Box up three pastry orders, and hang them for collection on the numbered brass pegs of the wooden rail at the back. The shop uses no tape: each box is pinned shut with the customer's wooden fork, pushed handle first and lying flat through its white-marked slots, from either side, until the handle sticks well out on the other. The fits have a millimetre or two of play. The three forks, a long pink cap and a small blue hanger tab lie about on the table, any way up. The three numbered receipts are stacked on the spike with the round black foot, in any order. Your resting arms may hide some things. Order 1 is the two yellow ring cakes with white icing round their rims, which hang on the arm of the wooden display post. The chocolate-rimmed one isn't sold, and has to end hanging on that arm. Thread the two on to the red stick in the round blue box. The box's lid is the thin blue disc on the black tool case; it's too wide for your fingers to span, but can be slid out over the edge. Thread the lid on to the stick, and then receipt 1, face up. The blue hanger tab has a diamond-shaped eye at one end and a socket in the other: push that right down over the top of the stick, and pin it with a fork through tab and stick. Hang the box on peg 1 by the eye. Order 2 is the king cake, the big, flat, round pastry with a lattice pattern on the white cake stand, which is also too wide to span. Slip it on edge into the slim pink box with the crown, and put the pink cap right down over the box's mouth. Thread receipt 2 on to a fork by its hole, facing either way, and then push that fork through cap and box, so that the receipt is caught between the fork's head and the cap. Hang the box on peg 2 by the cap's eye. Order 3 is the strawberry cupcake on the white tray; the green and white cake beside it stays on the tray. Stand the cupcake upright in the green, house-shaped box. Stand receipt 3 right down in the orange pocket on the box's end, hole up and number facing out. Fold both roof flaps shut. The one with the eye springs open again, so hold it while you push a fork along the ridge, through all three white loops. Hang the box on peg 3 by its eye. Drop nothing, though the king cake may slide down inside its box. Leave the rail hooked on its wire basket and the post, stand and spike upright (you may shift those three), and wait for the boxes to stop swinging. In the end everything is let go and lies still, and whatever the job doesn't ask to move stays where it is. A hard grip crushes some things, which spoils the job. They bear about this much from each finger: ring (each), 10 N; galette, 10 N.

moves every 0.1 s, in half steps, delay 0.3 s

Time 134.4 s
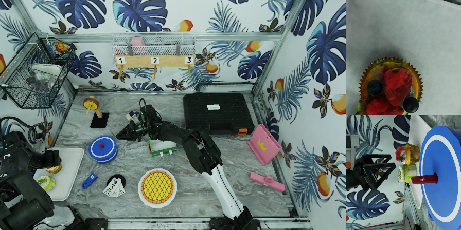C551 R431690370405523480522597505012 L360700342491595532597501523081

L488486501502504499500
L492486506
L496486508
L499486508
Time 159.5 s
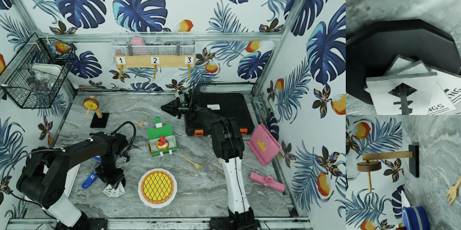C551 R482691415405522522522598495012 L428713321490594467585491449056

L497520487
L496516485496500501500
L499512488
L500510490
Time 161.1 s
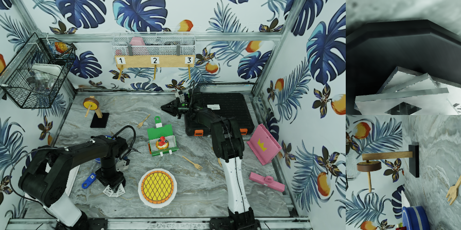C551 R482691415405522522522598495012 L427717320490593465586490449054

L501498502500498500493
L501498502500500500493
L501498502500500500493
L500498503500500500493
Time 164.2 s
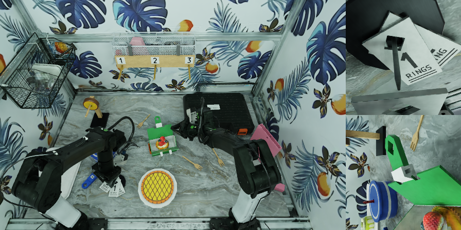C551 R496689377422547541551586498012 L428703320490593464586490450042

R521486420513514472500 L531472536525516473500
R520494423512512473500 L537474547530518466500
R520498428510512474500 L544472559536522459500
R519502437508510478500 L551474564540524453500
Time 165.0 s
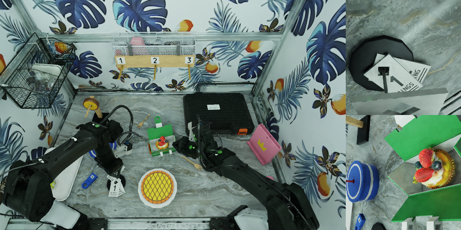C551 R498681353436556553568573505012 L436695330512598483574480436042

R506510485 L557474569547528450500
R506508488 L559480571546528448500
R506506488 L562484576547528447500
R506506488 L562482576547528447500
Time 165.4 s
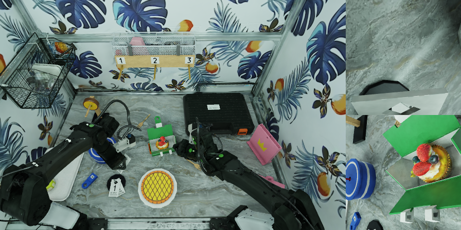C551 R498681351439558554571571504012 L443693338532595495562475426042

R506506488 L562482576549528446500
R503504490 L561482577550528448500
R501502494 L560484575550528448500
L558484574550528448500
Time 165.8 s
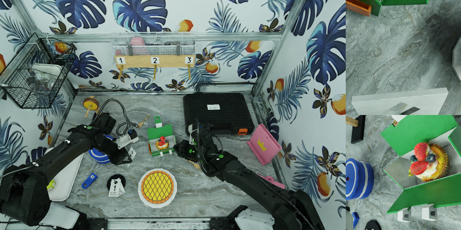C551 R499681350439558554571570504012 L450693346552585505549476416042

L558480574553528448500
L556478571555528447500
L555478569555528447500
L552476569556528445500
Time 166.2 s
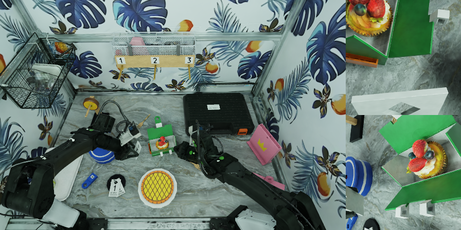C551 R499682349440559554571570504012 L457694355570571511535480409042

L551474567556528445500
L541484555549522456500
L529490540541518465500
L518494526533512474500
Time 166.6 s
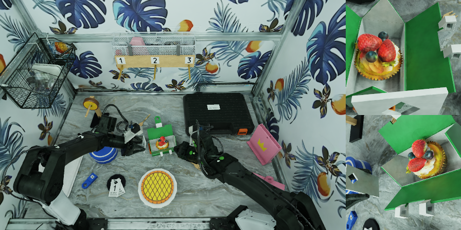C551 R499682349440559554571570504012 L464697364585551513522488403042

L511496517525508480500
L504498512520506487500
L501498507515504490500
L499500506512504493500
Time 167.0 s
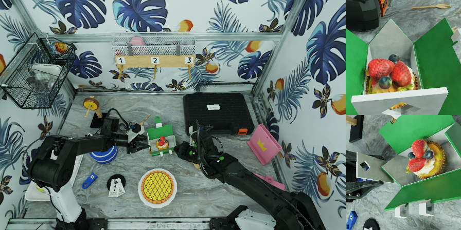C551 R499682349440559554571570504012 L468700368591540513516496401042

L500504503511504494500
L500502503511502494500
L498502501511502494500
L500502500511502494500
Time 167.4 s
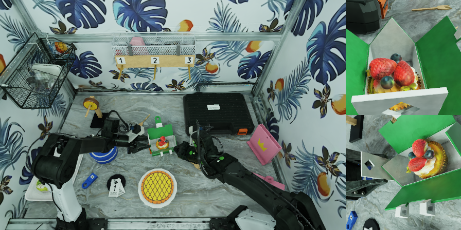C551 R499682349440559554571570504012 L468702368591539512515496401042

L500500500509502495500
L498498501509502495500
L498494501509502495500
L498494501511502494500
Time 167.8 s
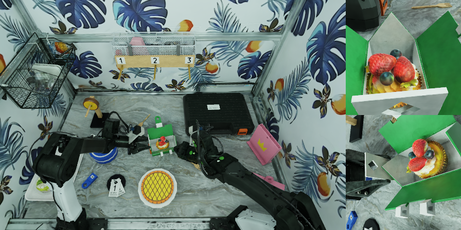C551 R499682349440559554571570504012 L468703368591539512515496401042

L500494500509502495500
L498494501511502494500
L498494501509502495500
L500494503508502497500
L500494503506502498500
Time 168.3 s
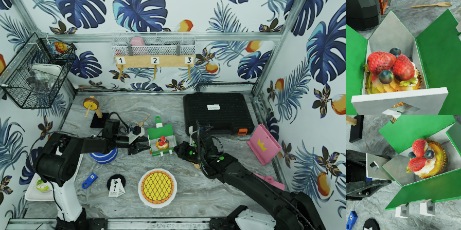C551 R499682349440559554571570504012 L468704368592538513515497401042

L500496500
hold
hold
hold
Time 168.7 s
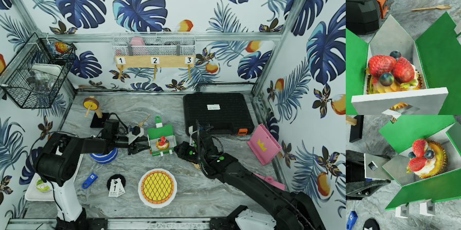C551 R499682349440559554571570504012 L468703368592536513514499401042

hold
L498504501
L498508501
L497514502498498504500
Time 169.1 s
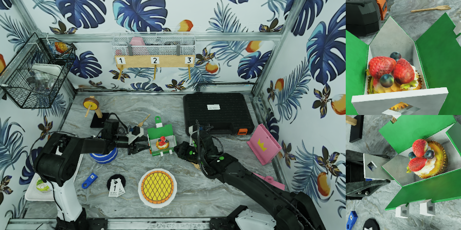C551 R499682349440558554571570504012 L468703368593536513514500401042

L497518502
L498516504
L498516504
L498512504
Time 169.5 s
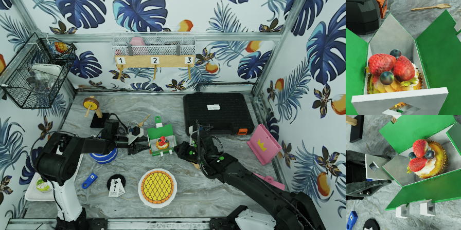C551 R499682349440558554571570504012 L468704368592536513513500401042

L498508504
L500506503
L500506503
L500506503
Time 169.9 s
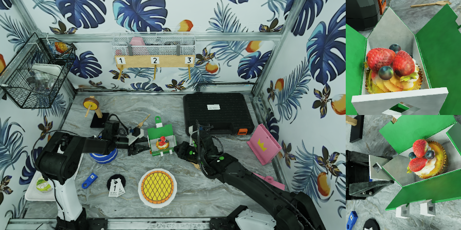C551 R499682349440558554571570504012 L467705368592537512513500401042

L500506503
L498506501
L498504501
hold
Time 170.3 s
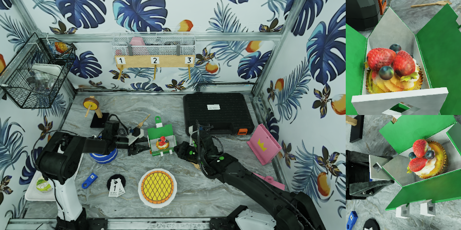C551 R499682349440558554571570504012 L467705369592536513513500401042

hold
hold
hold
hold
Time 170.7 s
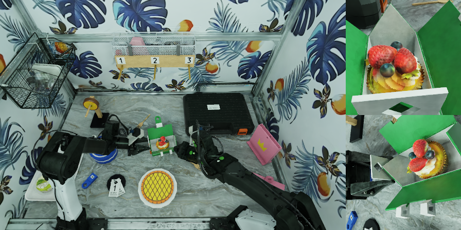C551 R499682349440558554571570504012 L467706369592537513514500401042

L503500500
L503502500
L503506500
L503508500
L503510500
L502514499
L502516496
L501516494
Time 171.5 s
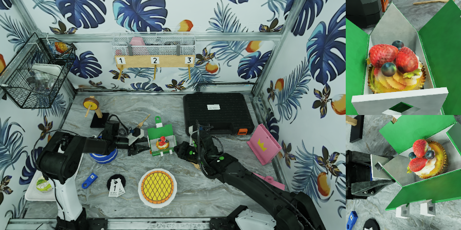C551 R499682349440558554571570504012 L467706369592537514515501401041

L501516494494500502500
L501516492494500502500
L501516492491500502500
L499516493491500502500
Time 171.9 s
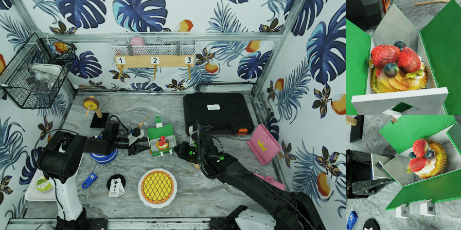C551 R499682349440558554571570504012 L467706370592536514514502401041

L499516493493500501500
L499516493494500502500
L499516493492500503500
L498516494492498503500
L496516495492498503500
L496514495492498503500
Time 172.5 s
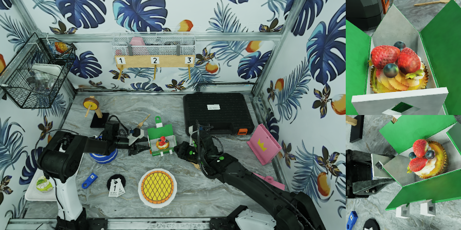C551 R499682349440558554571570504012 L467706370592536514514503401041

L496514495492498503500
L498514497494498502500
L499512496494498502500
L499512496494498502500
L499512496494498502500
L498512494494498502500
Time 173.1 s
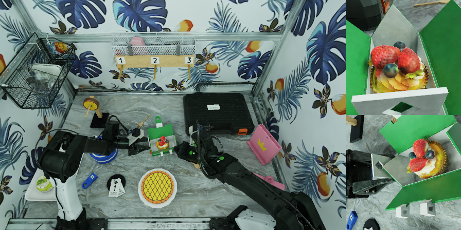C551 R499682349440558554571570504012 L467706370592535514514503401041

L498512494494498502500
L499512496494498502500
L499512496494498502500
L499512496494498502500
L499512496494498502500
L498510494492498503500
L497508492491498505500
L497500492491498505500
L497494492491498505500
L497488492491498505500
L497482492492498503500
L498478494
L499474498498498501500
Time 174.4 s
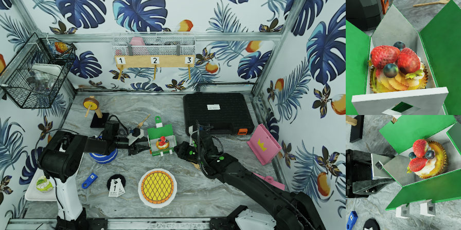C551 R499682349440558554571570504012 L467706369592536513514501401041

L500474500
L500474500
L500474500
L500474500
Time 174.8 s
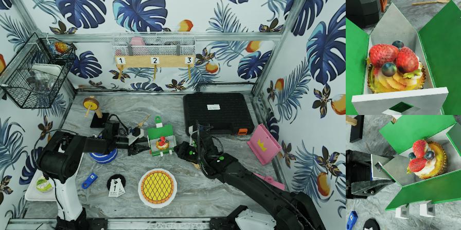C551 R499682349440558554571570504012 L467706369592537513514499401041

L500474500
L500474500
L501476502
L502478503506500498500
L504480505508500497500
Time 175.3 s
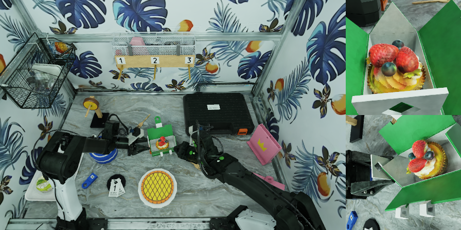C551 R499682349440558554571570504012 L467706368591539513515497401041

L505480506510502497500
L505480506510502497500
L506480508512504496500
L506480508512504496500
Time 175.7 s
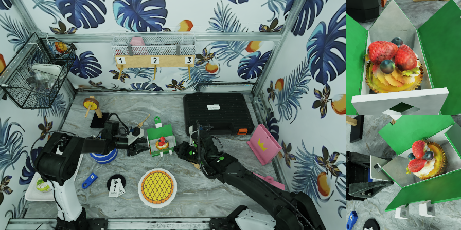C551 R499682349440558554571570504012 L466706368591540513516495401041

L506482508509504495500
L505484506509502495500
L505486506508502497500
L504488505506502498500
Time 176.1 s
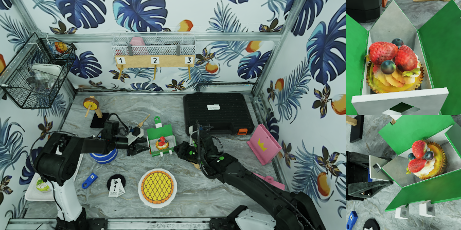C551 R499682349440558554571570504012 L466706368591540514516496401041

L503492500
L503494500
L501496502
hold
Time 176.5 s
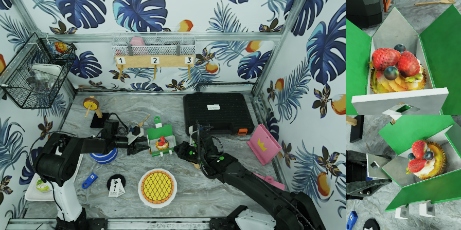C551 R499682349440558554571570504012 L467704369591539514516499401041

hold
hold
hold
hold
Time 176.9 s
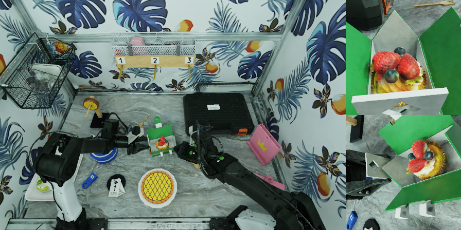C551 R499682349440558554571570504012 L467703369591538514516500401041

L499506498
L497508500500498500500
L499514498
L498518497500498503500
L497522492
L496526488495498504500
L496526488495498504500
L497526490495498504500
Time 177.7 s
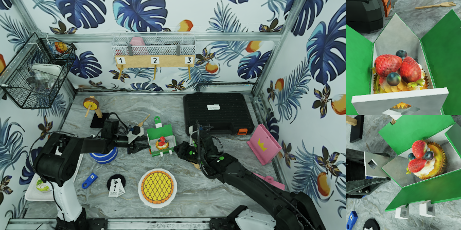C551 R499682349440558554571570504012 L467703370592538515515501401041

L495524491495498504500
L497524492495498504500
L497524492495498504500
L497524492495498504500
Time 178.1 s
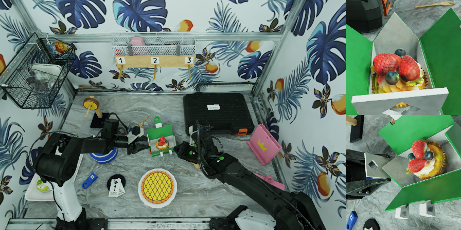C551 R499682349440558554571570504012 L467703369591538514515501401041

L497522492495498504500
L496520495
L497516500
L498512501
L498510501
L500506500
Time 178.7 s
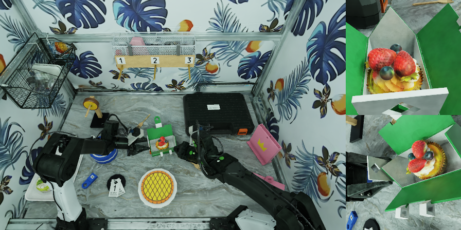C551 R499682349440558554571570504012 L467705368591539514516500401041

hold
hold
hold
L500502500
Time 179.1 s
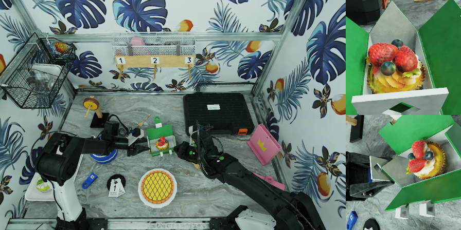C551 R499682349440558554571570504012 L467706368591539515516499401041

hold
L501506502
L501508502502500499500
L501510502
L500514500
L498514497
L498516494494498502500
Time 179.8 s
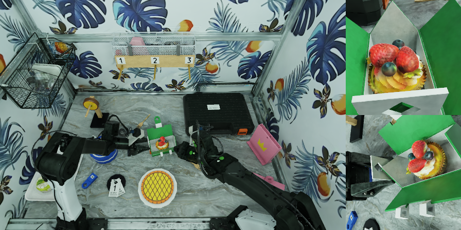C551 R499682349440558554571570504012 L467706369591539515516502401041

L497516492491498502500
L497516492491498502500
L497516492491498502500
L497516492491498502500
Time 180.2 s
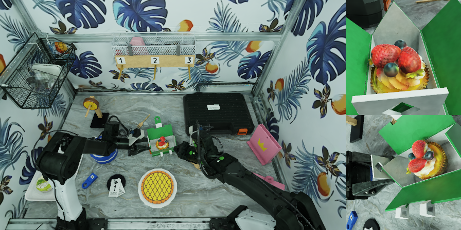C551 R499682349440558554571570504012 L467707369591538516516503401041

L497516492491498502500
L497516492490498503500
L497516492490498503500
L498516494490500503500
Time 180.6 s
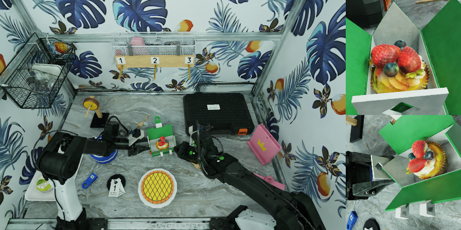C551 R499682349440558554571570504012 L467707369591537516516504401041

L498514494490498503500
L498514494490498503500
L498514494491500502500
L498514494491500502500
L498512494492500503500
L498512494492500503500
L498512494492498503500
L498512494494498502500
L498512494494498502500
L498512494494500502500
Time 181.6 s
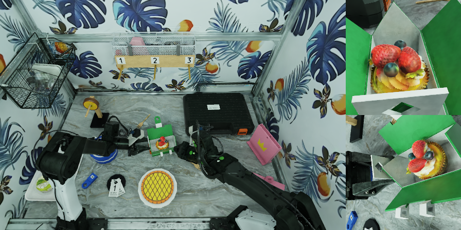C551 R499682349440558554571570504012 L467707369591537516516503401041

L498512494494500502500
L498512494494500502500
L498510494492500503500
L497508492492500503500
L497500492492500503500
L497494492492500503500
L497488492494500502500
L497482492
L497478492
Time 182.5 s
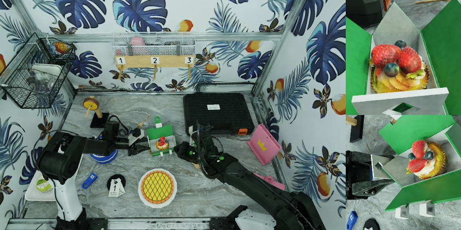C551 R499682349440558554571570504012 L467706369591538515516501401041

L499476496501500502500
L499476498
L500476500
L498476501
